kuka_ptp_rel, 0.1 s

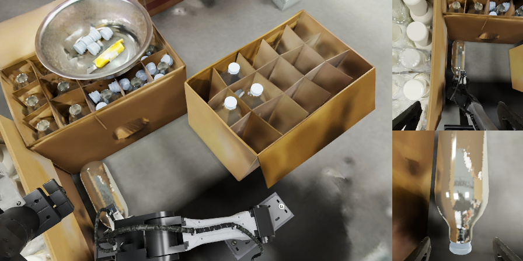R joints 65 151 71 16 28 62, 261 202 127, 58 15 -80, -1 -98 -18, 73. L joints 13 77 99 -84 7 10, 274 215 626, 48 -1 -87, 2 -100 2, 93. Camera 58 6 1127, 33 -22 -92, -56 -83 0

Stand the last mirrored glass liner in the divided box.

R: PTP_REL {A1 0.17, A2 0.59, A3 0.40, A4 0.24, A5 0.04, A6 0.12}
R: GRIP(73.8)
L: GRIP(93.2)
